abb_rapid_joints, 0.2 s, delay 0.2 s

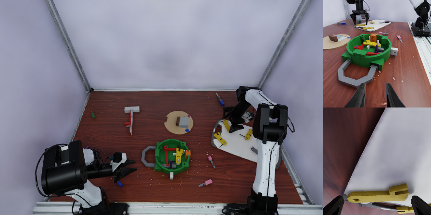R joints -7 137 112 -70 -14 76, 448 -306 24, -4 26 -97, -99 -13 1, 94. L joints 20 88 21 -41 76 108, 174 193 81, 25 -94 -24, -97 -26 1, 32. Camera -155 47 862, 66 2 -75, 1 -100 -2
T_ROB_R: MoveAbsJ [-6.6,136.6,112.1,-69.6,-14.3,75.8], vmax, fine, tool0;
T_ROB_R: g_MoveTo 93.7;
T_ROB_L: MoveAbsJ [19.6,88.0,21.2,-40.7,76.2,107.6], vmax, fine, tool0;
T_ROB_L: g_MoveTo 31.9;

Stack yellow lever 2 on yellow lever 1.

T_ROB_R: MoveAbsJ [-6.2,136.7,111.7,-69.0,-14.3,75.6], vmax, fine, tool0;
T_ROB_L: g_MoveTo 31.6;
